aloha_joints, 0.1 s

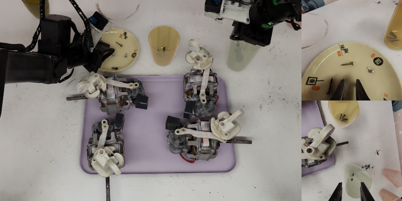R joints 10 108 101 -59 -12 -67, 440 -198 185, 34 26 -90, 93 -24 28, 26. L joints -12 127 70 18 30 21, 504 115 25, 55 -62 -56, -74 -68 2, 16. Camera -2 1 728, 44 -1 -90, -1 -100 0
[-0.202, 2.209, 1.214, 0.320, 0.525, 0.364, 0.17, 0.174, 1.890, 1.766, -1.034, -0.205, -1.164, 0.28]

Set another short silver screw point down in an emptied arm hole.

[-0.204, 2.203, 1.214, 0.329, 0.533, 0.372, 0.18, 0.174, 1.890, 1.766, -1.034, -0.205, -1.164, 0.29]
